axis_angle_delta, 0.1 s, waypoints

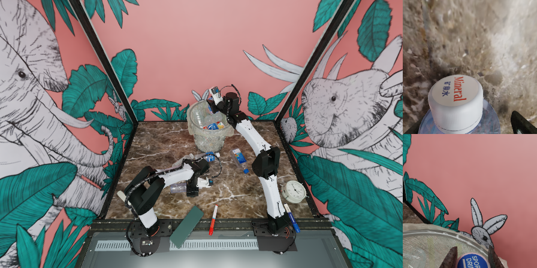R 622 3 333, 80 58 -14, 60 -78 20, 29. L 194 108 20, -3 3 -100, -100 -7 3, 80. Camera -101 61 890, 63 -1 -78, -1 -100 0

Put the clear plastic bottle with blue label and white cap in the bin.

right position: 0.0 0.6 -2.0; rotation: -0.70 0.37 0.61 3.0; gripper: 2.4
left position: 0.0 0.0 0.0; rotation: -0.67 -0.74 0.09 0.3
